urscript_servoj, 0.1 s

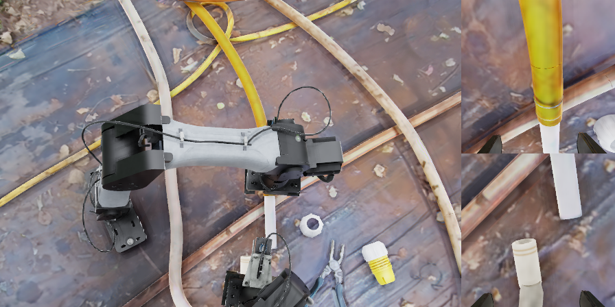R joints 17 64 33 -39 -17 -34, 197 -80 69, 21 38 -90, 82 -57 -5, 68. L joints -21 108 83 -68 1 -82, 312 72 87, -6 1 -100, 87 -48 -5, 60. Camera 150 -75 1003, 13 25 -96, 89 -45 0
servoj([0.3042, 1.1206, 0.5716, -0.6885, -0.3023, -0.5949]) # right
rq_move(68) # right
servoj([-0.3707, 1.8904, 1.4469, -1.1873, 0.0093, -1.4344]) # left
rq_move(89) # left

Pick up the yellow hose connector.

servoj([0.2151, 1.2382, 0.7946, -0.8233, -0.3597, -0.7930]) # right
rq_move(67) # right
servoj([-0.3553, 1.8534, 1.5095, -1.2445, 0.0590, -1.3272]) # left
rq_move(90) # left
